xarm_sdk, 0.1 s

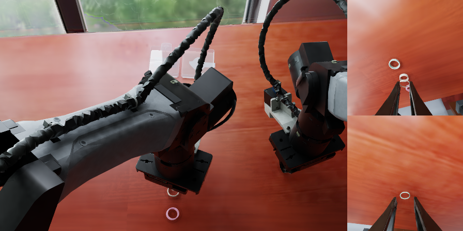R 296 -207 18, -1 0 -100, 38 -93 0, 35. L 253 -1 33, 0 -1 -100, -38 -93 1, 20. Camera -1 0 696, 50 0 -87, 0 -100 0
right.set_servo_cartesian([295.7, -207.2, 18.1, 180.0, 0.5, 22.0])
right.set_gripper_position(316)
left.set_servo_cartesian([253.3, -0.6, 32.5, 179.2, -0.1, -22.3])
left.set_gripper_position(180)

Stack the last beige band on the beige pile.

right.set_servo_cartesian([298.0, -206.0, 13.0, 179.9, 0.3, 22.1])
right.set_gripper_position(318)
left.set_servo_cartesian([248.8, 2.7, 19.4, 180.1, 0.9, -22.2])
left.set_gripper_position(148)
